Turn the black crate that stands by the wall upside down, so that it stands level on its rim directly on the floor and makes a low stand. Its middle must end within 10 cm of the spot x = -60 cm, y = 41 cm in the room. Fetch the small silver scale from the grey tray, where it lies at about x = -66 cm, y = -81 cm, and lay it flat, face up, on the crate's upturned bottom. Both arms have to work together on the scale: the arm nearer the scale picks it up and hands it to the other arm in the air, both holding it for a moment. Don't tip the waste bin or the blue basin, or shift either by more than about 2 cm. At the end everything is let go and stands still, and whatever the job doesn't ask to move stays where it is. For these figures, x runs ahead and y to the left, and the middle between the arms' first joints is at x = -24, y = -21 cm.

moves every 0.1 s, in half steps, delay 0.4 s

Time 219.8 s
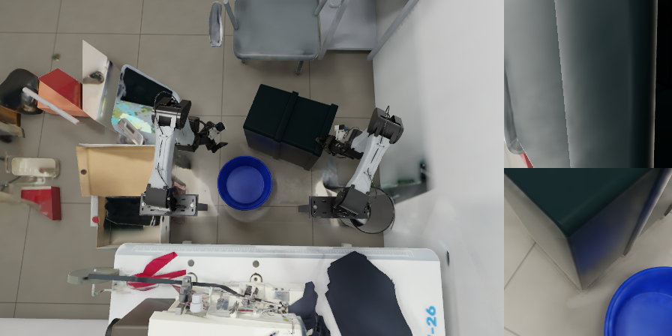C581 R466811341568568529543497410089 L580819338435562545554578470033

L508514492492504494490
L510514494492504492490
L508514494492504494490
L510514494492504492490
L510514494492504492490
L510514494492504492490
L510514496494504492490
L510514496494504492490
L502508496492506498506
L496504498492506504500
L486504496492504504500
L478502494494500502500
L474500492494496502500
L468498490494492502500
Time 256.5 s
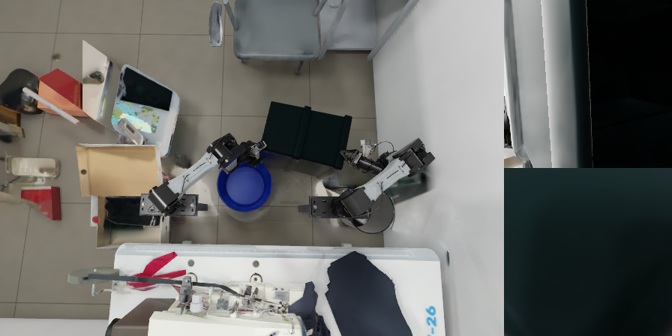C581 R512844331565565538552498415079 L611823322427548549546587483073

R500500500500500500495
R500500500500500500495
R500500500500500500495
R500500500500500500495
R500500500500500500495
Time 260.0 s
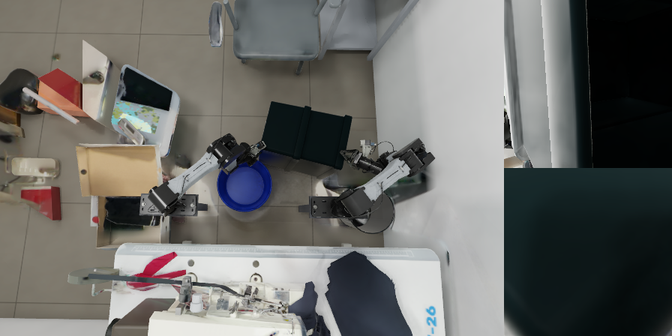C581 R511844331565566538552498415022 L611823322427548549546587483073

R506494504502502498495
R508494504502502498495
R508496504500502498495
R508494504500502498495
R508494504500502498495
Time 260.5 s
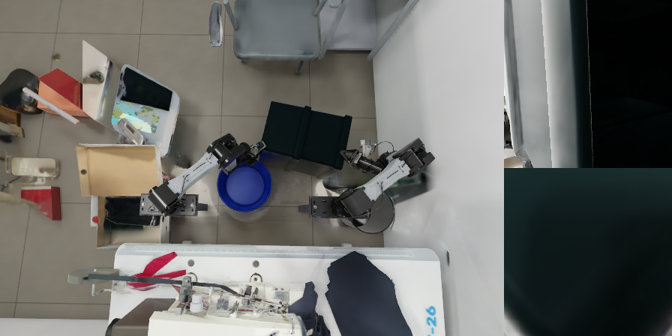C581 R511844330564566538552498415019 L611823322427548549546587483073

R508494504500502498495
R510494504502502498495
R510494504502502498495
R510494504502502498495
R510492506502502498508
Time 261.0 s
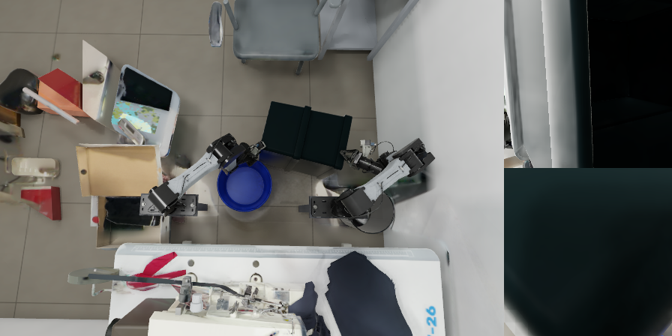C581 R511845330564566538552498415016 L611823322427548549546587483073

R510492506
R508492508
R508492508
R510492506
R510492506
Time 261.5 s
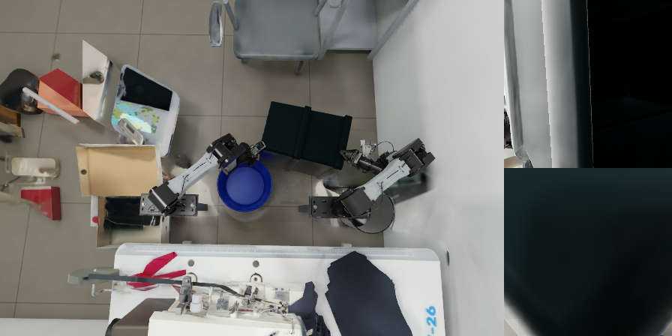C581 R511845330564567538553498415015 L611823322427548549546587483073

R510492506
R508494506502502498540 L498500500498498494500
R510492506502502498540 L496500500496496488500
R506494504500502498540 L492496498492496484500
R504496500500500498538 L502488504490496480500
R504496500500500498527 L516480512492496478500
R502496500500500498509 L522478516492496476500
R502496508 L518480512490498478500
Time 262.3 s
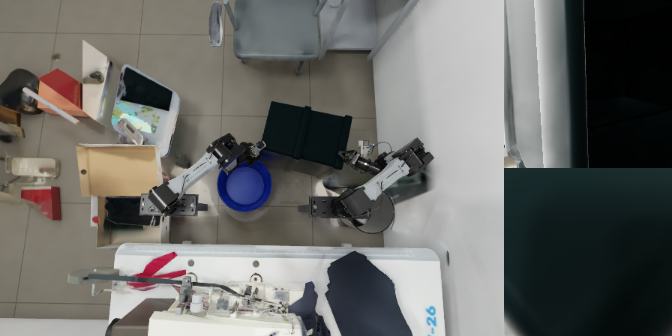C581 R511844331564566539552499415059 L608824320428550548548586483073

R500496514 L514484508490498478500
R502496512 L514484506490500484500
R500498516 L516484508492500484500
R498498520 L518484510492498480500
R498498520500500500489 L516482512492498478496
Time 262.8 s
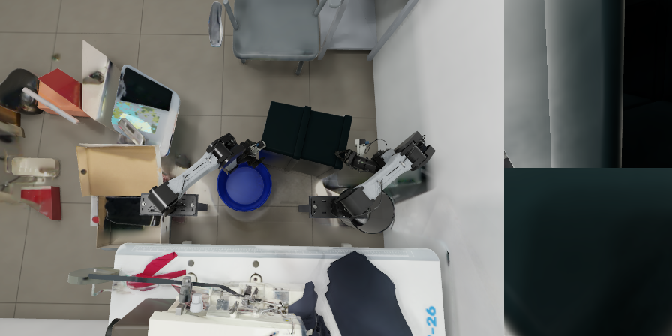C581 R512844331565566538552498415091 L607824321432559543559579483073

R496498516500500500489 L516482512492498476500
R498498510500500500494 L518484512494500482500
R500498508 L520484510496502488500
R500496508 L522486510498502492500
R500496508 L522484512500502492500
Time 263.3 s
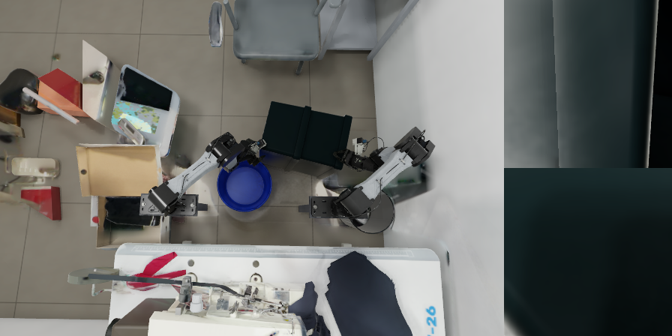C581 R512844333565566538552498414084 L605824320438569538568571481071

R498498508 L522482514500502492500
R500498508 L522482514502502494500
R502496506 L520486516502502494500
R502496502 L512492510
L504498502
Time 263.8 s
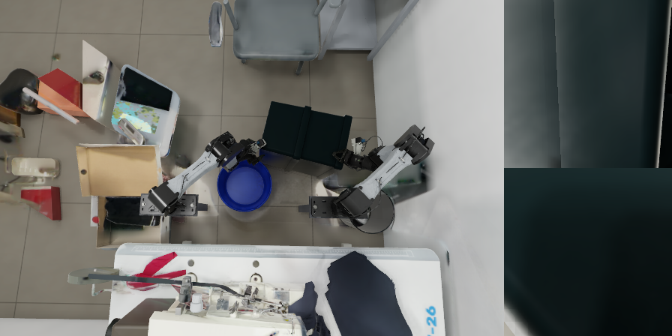C581 R512844333565566537551498414081 L605824319440572536570568480070

hold
hold
hold
hold
L500500500500500500460
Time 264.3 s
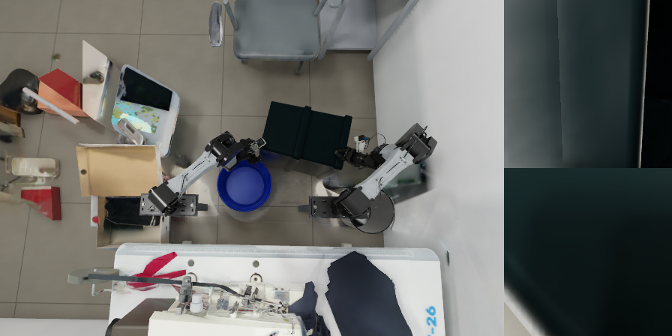C581 R512844334565566538552498415081 L607822321443574537572566480070

L500500500500500500460
L500500500500500500460
R498504496 L502502500500500498466
R498504496 L508506498498500496469
R498502496 L518512496494498490471
R498502498 L520514496494498490471
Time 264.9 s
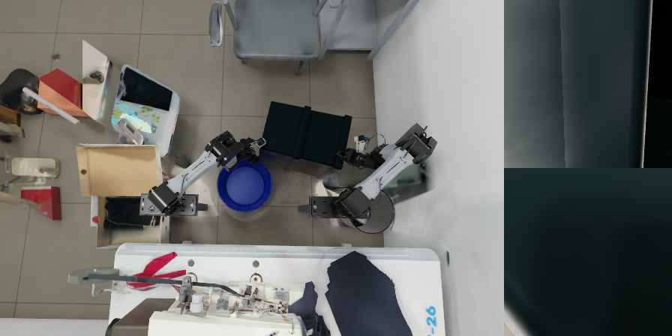C581 R512844335565566538552498414081 L607822321442573537572567480034

R498502498 L520514496494498490471
L518512496494498490490
L518512496494498490490
L516512496494498490490
L516512496494498490490
L514512496494498490490
L514512496496498490490
L514512496496498490490
L512512496496498492490
L512512496496498492490
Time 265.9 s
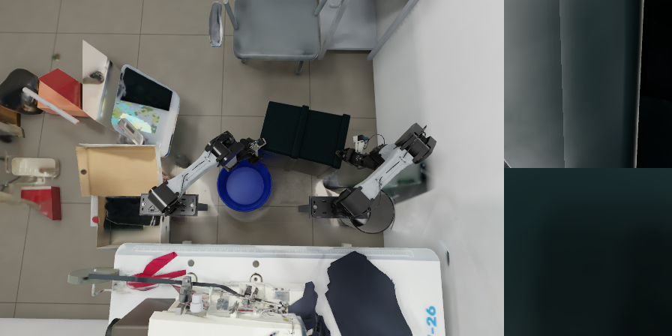C581 R512844334565566538552498415081 L605820322439569539568570481029

L512512496496498492490
L512512496496498492490
L512510496496498492490
L512510496496498492490
L512512496496498492490
L512512496496498492490
R500502498500500500495 L512512496496498492490
R500502498500500500495 L512512496496498492490
R500502500500500500495 L512510496496498492490
R500500500500500500495 L512510496496498492490
R500502498500500500495 L510510494496498492490
R500502498500500500495 L510510494496498492490
R500502498500500500495 L510510494494498492490
R500502498500500500495 L510510494494498492490
R500500500500500500495 L510510494496498492490
